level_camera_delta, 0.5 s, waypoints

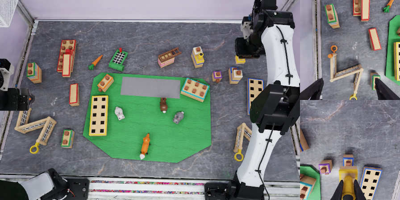R 335 738 478, 2 98 19, 100 -2 0, 16. L -436 667 281, 2 91 41, 100 -1 -2, 84. Camera 863, -2 93 38, 100 2 0

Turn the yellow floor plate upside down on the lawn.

R500531496498502500484 L500500500500500500501
